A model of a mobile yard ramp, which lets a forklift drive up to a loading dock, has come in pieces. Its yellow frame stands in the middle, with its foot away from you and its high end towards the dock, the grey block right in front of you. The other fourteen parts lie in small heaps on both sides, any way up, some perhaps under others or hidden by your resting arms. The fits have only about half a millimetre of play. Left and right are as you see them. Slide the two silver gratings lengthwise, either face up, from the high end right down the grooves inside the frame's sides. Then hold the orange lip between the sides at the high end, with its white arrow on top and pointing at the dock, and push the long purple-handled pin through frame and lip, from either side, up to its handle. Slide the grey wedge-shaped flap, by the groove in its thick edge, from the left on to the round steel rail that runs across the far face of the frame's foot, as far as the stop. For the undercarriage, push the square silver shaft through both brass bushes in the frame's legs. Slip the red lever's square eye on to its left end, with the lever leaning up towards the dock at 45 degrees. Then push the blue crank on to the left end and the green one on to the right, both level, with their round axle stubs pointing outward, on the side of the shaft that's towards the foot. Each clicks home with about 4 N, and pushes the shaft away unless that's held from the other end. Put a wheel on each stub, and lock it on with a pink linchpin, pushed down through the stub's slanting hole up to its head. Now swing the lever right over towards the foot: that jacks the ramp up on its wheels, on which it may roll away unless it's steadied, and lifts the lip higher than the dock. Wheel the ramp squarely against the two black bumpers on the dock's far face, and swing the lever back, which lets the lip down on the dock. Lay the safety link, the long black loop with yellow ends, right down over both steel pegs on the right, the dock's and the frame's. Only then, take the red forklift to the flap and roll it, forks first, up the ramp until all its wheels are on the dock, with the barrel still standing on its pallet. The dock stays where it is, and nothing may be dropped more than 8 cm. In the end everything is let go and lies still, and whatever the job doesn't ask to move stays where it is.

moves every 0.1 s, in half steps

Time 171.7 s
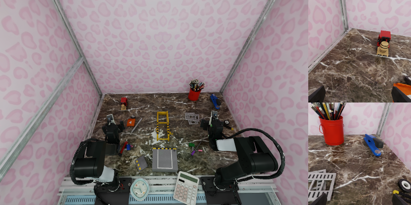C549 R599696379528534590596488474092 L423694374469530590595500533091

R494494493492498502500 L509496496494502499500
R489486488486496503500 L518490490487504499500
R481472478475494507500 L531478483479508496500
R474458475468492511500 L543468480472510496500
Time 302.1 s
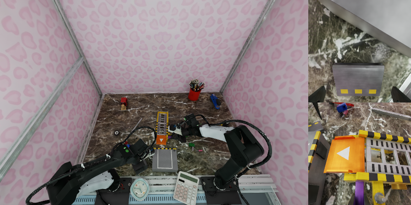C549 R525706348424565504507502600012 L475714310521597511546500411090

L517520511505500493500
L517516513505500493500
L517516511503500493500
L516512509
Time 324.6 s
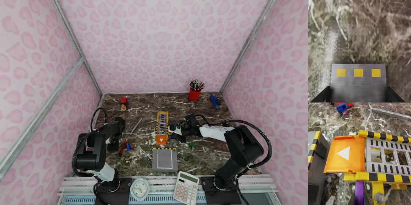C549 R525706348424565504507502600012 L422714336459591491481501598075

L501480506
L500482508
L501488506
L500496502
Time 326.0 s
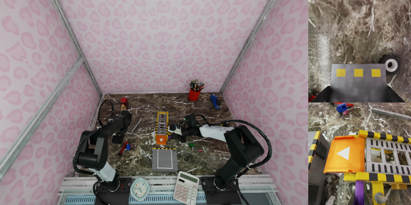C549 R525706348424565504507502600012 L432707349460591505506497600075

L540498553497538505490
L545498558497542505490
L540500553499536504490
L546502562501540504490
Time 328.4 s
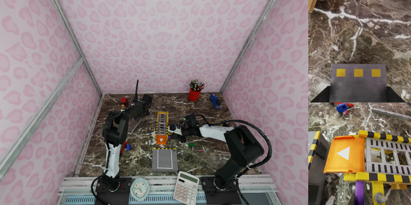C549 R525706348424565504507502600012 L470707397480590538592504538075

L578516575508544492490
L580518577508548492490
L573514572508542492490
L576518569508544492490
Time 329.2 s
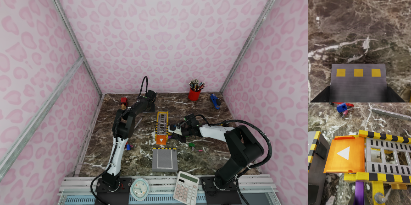C549 R525706348424565504507502600012 L483712414495590543600504505075

L562518532507524492490
L558516530506520490490
L553514527506518490490
L548512524506514490490
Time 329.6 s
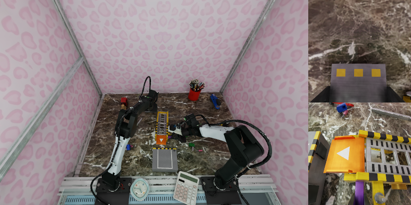C549 R525706348424565504507502600012 L487714416498590543600504497075

L545512521506512490490
L549512518506510490490
L551514518506510490490
L547512516506508490490
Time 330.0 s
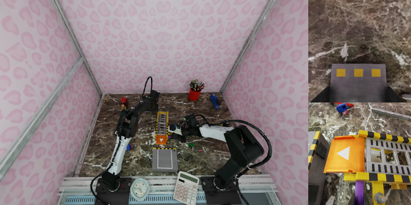C549 R525706348424565504507502600012 L490716416499590543600504495075

L538510516506506490490
L532506516506506490490
L531504518508504490490
L531504518508504490490
L531504518508504490490
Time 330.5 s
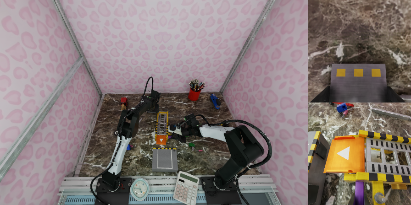C549 R525706348424565504507502600012 L491717416499591542600504494075

L529502518508504490490
L524498517508504490490
L515498513507502492490
L508496508
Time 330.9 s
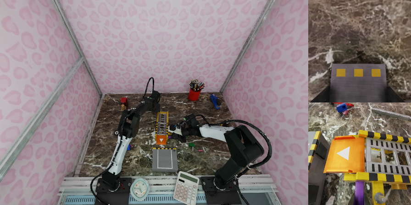C549 R525706348424565504507502600012 L494717418504589545600500492075

L501498504
hold
L496502499
L495502497
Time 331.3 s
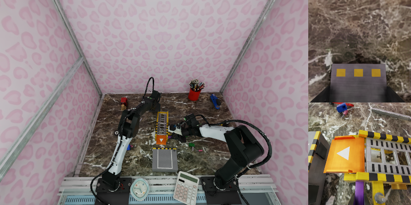C549 R525706348424565504507502600012 L495716419504589546600499492075

L495502497
L495502497
L495502497
L495502497
L495502497
L495502497
L498502498
L500502500498502502490
L502504502
L503504503
L503502505
L503498505
L503498503
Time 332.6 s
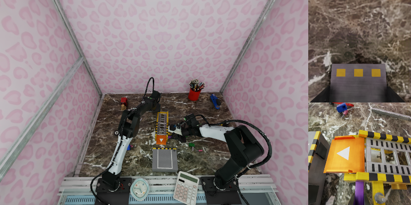C549 R525706348424565504507502600012 L495717419504589546600500492075

L503498503
L503498503
L503496503
hold
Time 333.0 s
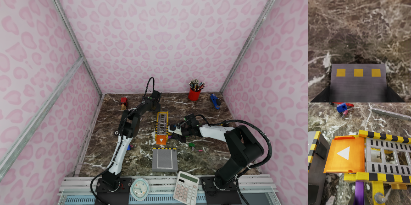C549 R525706348424565504507502600012 L495717419504589545600500492075

hold
hold
hold
hold
L499500504
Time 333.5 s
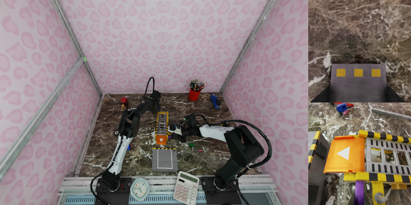C549 R525706348424565504507502600012 L495717419504589545600500491075

L497498507500502500490
L501498504
L504500499
L505502497
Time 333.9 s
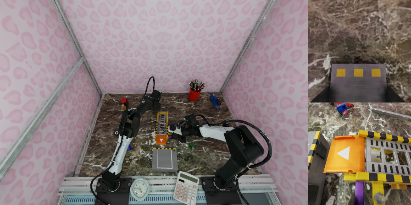C549 R525706348424565504507502600012 L495717420504589546600500491075

L507502496
L510502498
L510500498
L510500498
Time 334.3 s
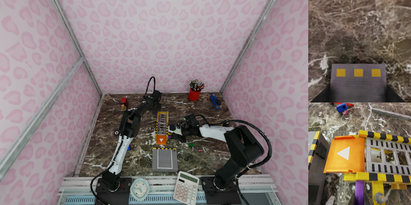C549 R525706348424565504507502600012 L496717420504589545599500490075

L508500498
L505500497
L505502497
L503500497
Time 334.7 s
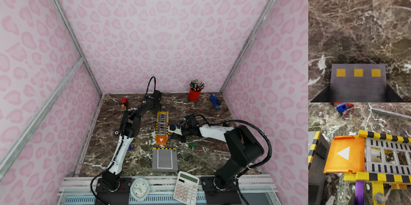C549 R525706348424565504507502600012 L497717420504589545599500489075

L503498497
L504498499
L504498499
L505502495
L505504493
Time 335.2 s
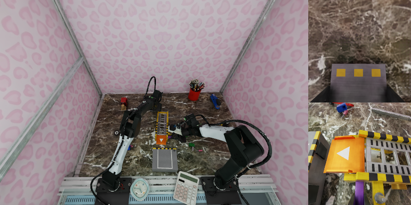C549 R525706348424565504507502600012 L497717420504589545599501489075

L505504493
L505506493
L505504497
L508504498
L510504498
L512502497
L509502496
L505502497
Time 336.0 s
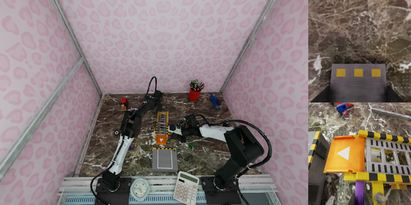C549 R525706348424565504507502600012 L498717420505589546599501489075

L502502498
L502504498
L502502498
L502502498
hold
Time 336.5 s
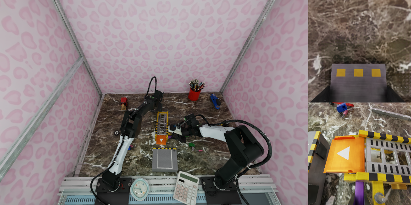C549 R525706348424565504507502600012 L499717419505589545599500490075

hold
hold
hold
L504502499
L508502498
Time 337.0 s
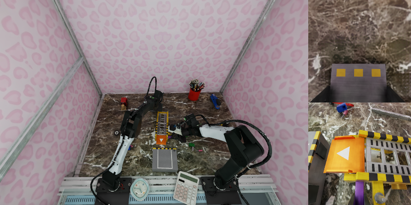C549 R525706348424565504507502600012 L499717419504589545600500490075

L514502497
L518500496
L518502496
L516502497
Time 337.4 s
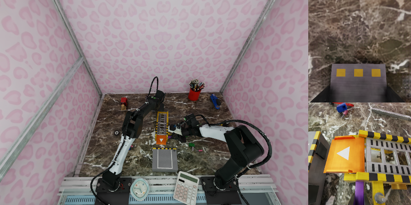C549 R525706348424565504507502600012 L502717419505589546599500490075

L507502496
L507502496
L507502496
L514502497
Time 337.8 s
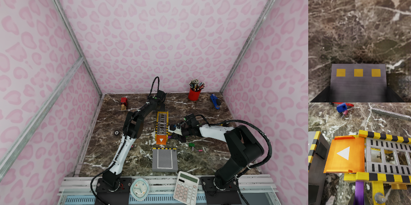C549 R525706348424565504507502600012 L504717419505589546600500490075

L516502497
L512500497
L502502498
L496502499
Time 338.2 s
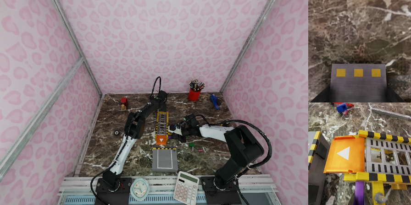C549 R525706348424565504507502600012 L507717419505589546599500490075

L494502499
L494502499
L494502499
L494502499
L494502499
L494502499
L494502499
L496502499
L496502499
L496502499
L496502499
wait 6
L500502498500500500514
L502502498498500500510
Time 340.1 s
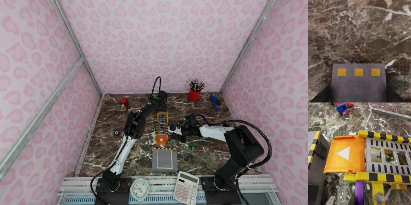C549 R525706348424565504507502600012 L506717418504589545600500490081

L502502498500500500507
L505498503
L506492507
L506488507
L506476507
L506462507
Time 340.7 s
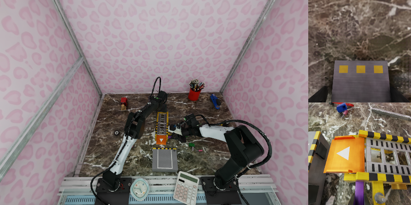C549 R525706348424565504507502600012 L506717417503590544600501490084

L508452507
L508446507
L505462503
L502480500
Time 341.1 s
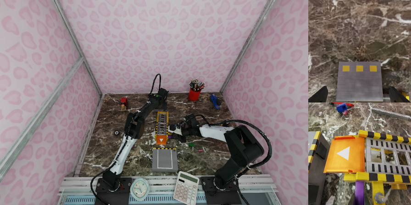C549 R525706348424565504507502600012 L506711418504589546600501490084

L480494502496500499500
L462494506496500499500
L442494508494500499500
L420496509489500498500
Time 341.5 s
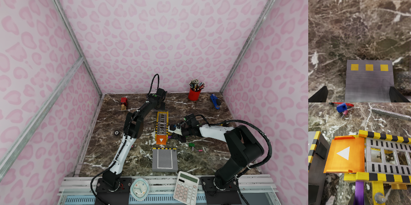C549 R525706348424565504507502600012 L500714418501591542600503492084

L410488509489502496500
L420474509492504493500
L445472500493506495500
L460472496495508495500
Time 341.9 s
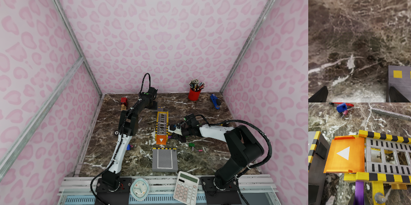C549 R525706348424565504507502600012 L486716421500593537600502495084

L470472492495508495500
L482470494497508495500
L501466494501508494500
L512468497503508493500
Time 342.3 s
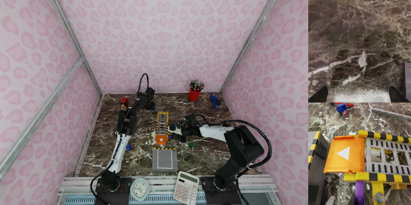C549 R525706348424565504507502600012 L482717420499594533600503493084

L514476499505506493500
L514480499505506493500
L513480501505504493500
L513486501505504493500
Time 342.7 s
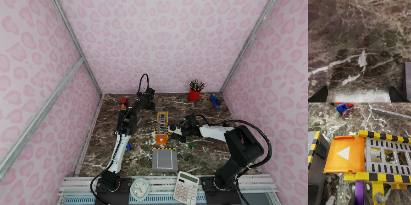C549 R525706348424565504507502600012 L482718420500594533600503492084

L511492502505504493500
L511496502505504493500
L511500502503504493500
L512506499503504493500
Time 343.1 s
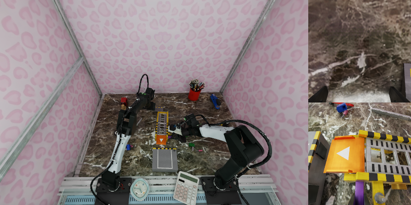C549 R525706348424565504507502600012 L482718420500594535600502492084

L510506498501504494500
L509504496501504494500
L509504496499504496500
L509504494497504497500
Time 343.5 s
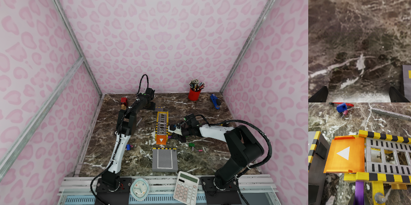C549 R525706348424565504507502600012 L483718421501593536600502492084

L508504492497504497500
L507504494497504497500
L507504494497504497500
L505504495
L505504493
L503504493
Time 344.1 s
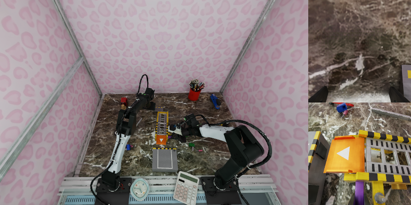C549 R525706348424565504507502600012 L483718421503593536600500492084

L501502496
L499502496
L497502497
L497502497
L499502496
L499502496
L499502496
L497502497
L499502496
L499502496
hold
L506504499
L514506497502500500500
L524504497506500499500
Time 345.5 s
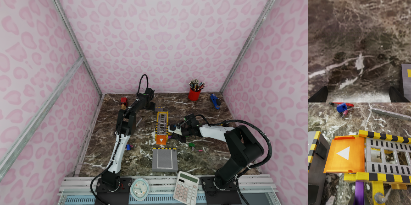C549 R525706348424565504507502600012 L483718421503593536600500491084

L534506495506500499500
L543506493508500498500
L550506493510500498500
L550506495512498497500
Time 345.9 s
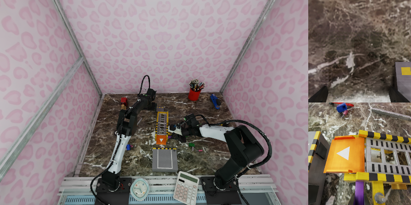C549 R525706348424565504507502600012 L487718420503592538599501490084

L551506497512498497500
L551506497512498497500
L553506497512498497500
L541506499509496496500
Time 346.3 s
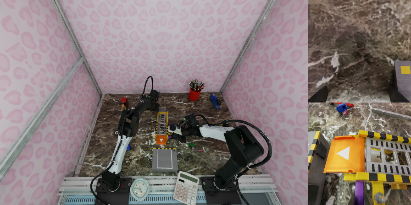C549 R525706348424565504507502600012 L492718419503591542599501489084

L529504500507496496500
L519504502505496497500
L515504503505496497500
L515506503503496497500
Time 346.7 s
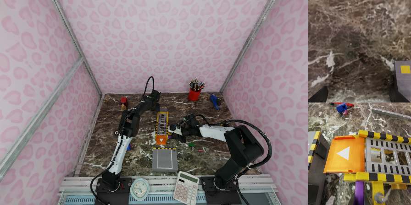C549 R525706348424565504507502600012 L493718419503591542599501490084

L515504503505496497500
L513504503
L511504502
L499502504500500498500
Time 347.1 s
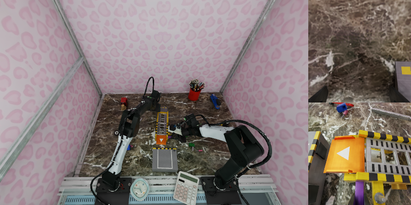C549 R525706348424565504507502600012 L494718419503590543600501491084

L487498507
L483488506496500499500
L477480507
L475464507
L475450507
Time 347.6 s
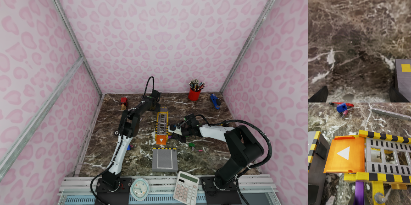C549 R525706348424565504507502600012 L493717418502591541600501491084

L480452511
L483458514
L484462520
L484464522
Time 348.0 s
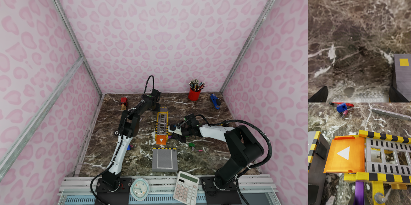C549 R525706348424565504507502600012 L493716416502592539600502491084

L484464522505500497500
L484464522505500497500
L486468521505500497500
L491480516
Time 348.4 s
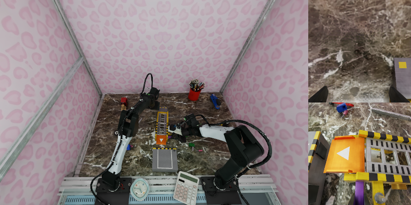C549 R525706348424565504507502600012 L491712419503591540600500491084

L497492507
L504498501
L504502499
L504502499
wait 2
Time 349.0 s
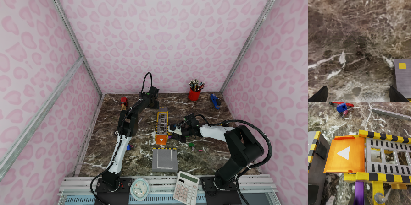C549 R525706348424565504507502600012 L491711419504591541600500491084

L490502484500502500471
L477502468498506500471
L463498443498512500484
L457466442505516497500
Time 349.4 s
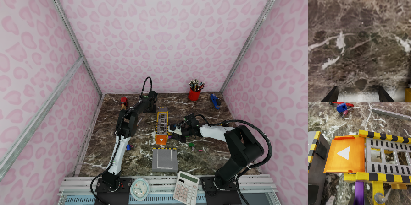C549 R525706348424565504507502600012 L487718411503594534599502487056

L459446454511516495500
L460446459513516495500
L462454459513518495500
L457464444509520496500
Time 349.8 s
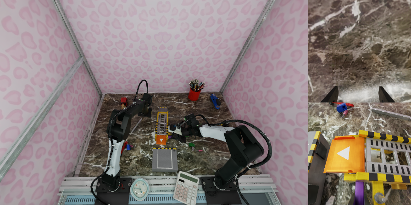C549 R525706348424565504507502600012 L479715400505594533598502480056

L470466464511516495500
L470466464511516495500
L469466460511516495500
L458472438507518496500
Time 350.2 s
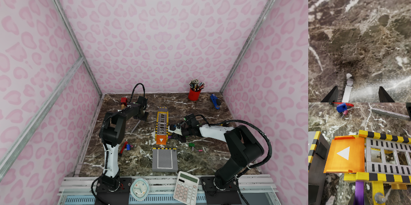C549 R525706348424565504507502600012 L473714392508594532596502472056

L468470456507514496500
L466470458509516496500
L467474454507518496500
L456480432503520497500
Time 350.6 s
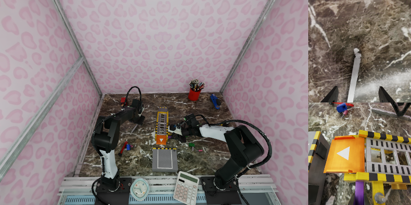C549 R525706348424565504507502600012 L466712383510595531594501466056

L467480450505516497500
L472478457507516496500
L477482460505516497500
L476486454503514497500
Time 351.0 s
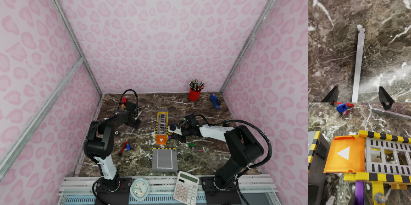C549 R525706348424565504507502600012 L461710376512595530591501460055

L477486458503512497500
L482488465503510497500
L487492468503510497500
L489494470502508498500
